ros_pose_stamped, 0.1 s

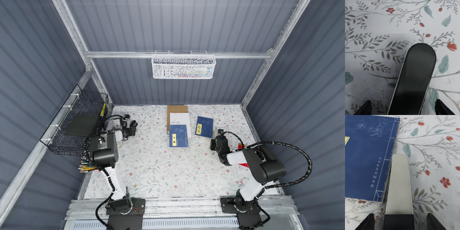R 380 -257 25, 79 -11 -61, -13 -99 1, 57. L 492 367 25, 68 -8 -73, -12 -99 1, 73. Camera -98 55 913, 63 -1 -78, -1 -100 0
right_pose: {position: {x: 0.3801, y: -0.2569, z: 0.0254}, orientation: {x: 0.895, y: -0.058, z: 0.442, w: 0.032}}
right_gripper: {position: 0.0573}
left_pose: {position: {x: 0.4922, y: 0.3672, z: 0.0247}, orientation: {x: 0.929, y: -0.054, z: 0.366, w: 0.024}}
left_gripper: {position: 0.0731}

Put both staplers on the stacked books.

right_pose: {position: {x: 0.3821, y: -0.2559, z: 0.0259}, orientation: {x: 0.893, y: -0.058, z: 0.445, w: 0.032}}
right_gripper: {position: 0.0471}
left_pose: {position: {x: 0.4943, y: 0.3683, z: 0.0254}, orientation: {x: 0.927, y: -0.054, z: 0.371, w: 0.024}}
left_gripper: {position: 0.0631}
